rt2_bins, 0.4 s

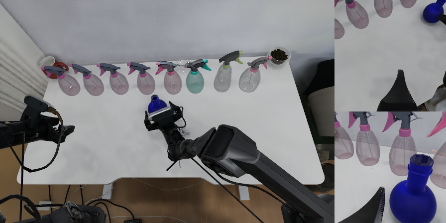R 415 107 95, 89 37 -28, 39 -92 0, 97. L 275 380 273, 51 -26 -82, -46 -89 0, 54. Camera 2 -1 850, 47 9 -88, 0 -100 -10

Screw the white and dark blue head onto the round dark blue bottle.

0 144 138 99 128 128 128 7 128 128 128 128 128 128 112
